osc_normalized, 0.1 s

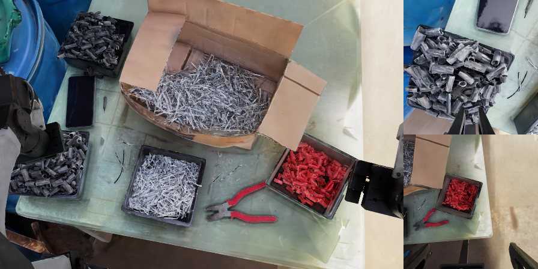R 273 -276 316, 45 0 -89, -1 -100 0, 93. L 245 359 128, 17 9 -98, 51 -86 1, 18. Camera 51 -32 896, 37 9 -92, 24 -97 0

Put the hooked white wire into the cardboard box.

[0.000, 0.000, 0.000, 0.000, 0.000, 0.000, -1.00, 0.044, -0.080, -0.025, -0.013, 0.022, -0.004, 0.64]
